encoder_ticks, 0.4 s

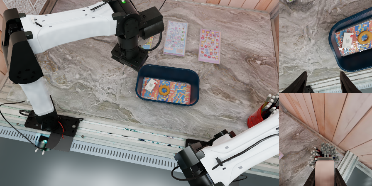R joints -52 46 75 -73 0 1, 120 -459 310, 44 -58 -69, -80 -60 0, 30. L joints -52 103 94 -77 -4 -32, 222 36 148, 9 -1 -100, -35 -94 -2, 57. Camera -145 -60 725, 42 8 -91, 18 -98 0
1453,2571,2907,1216,2051,2059,30,1451,3219,3117,1172,2001,1684,57

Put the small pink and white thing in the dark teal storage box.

1563,2597,2915,1235,2040,2043,25,1533,3082,3000,1197,1998,1732,58
